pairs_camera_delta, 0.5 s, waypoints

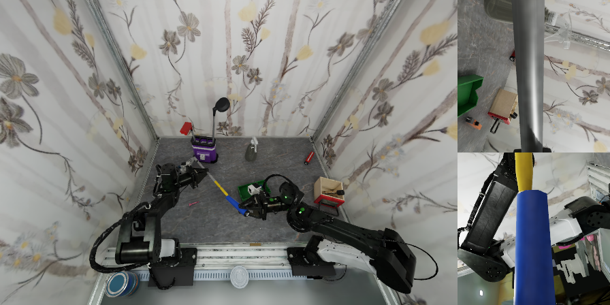R 51 214 644, -99 11 -3, 7 82 56, 24. L -111 93 827, 83 -30 48, 3 -83 -56, 11. Camera 897, 1 -63 -78

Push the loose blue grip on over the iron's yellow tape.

R: position x=-4 y=-10 z=+5 rotation rx=+0.0 ry=+3.5 rz=+3.7 grip=-24 | L: position x=+6 y=+5 z=-4 rotation rx=+0.1 ry=+1.7 rz=+1.9 grip=-11
